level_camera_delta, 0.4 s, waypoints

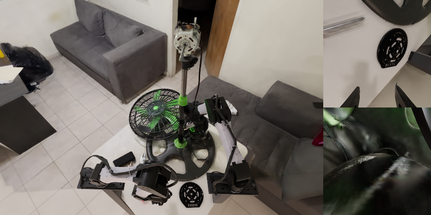R 223 1104 697, 0 100 10, -25 -10 96, 55. L 3 1080 236, 54 83 16, 80 -56 22, 47. Camera 1200, -2 78 63, 100 3 0

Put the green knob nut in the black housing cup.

R500500501500500500513 L500500500500500500501
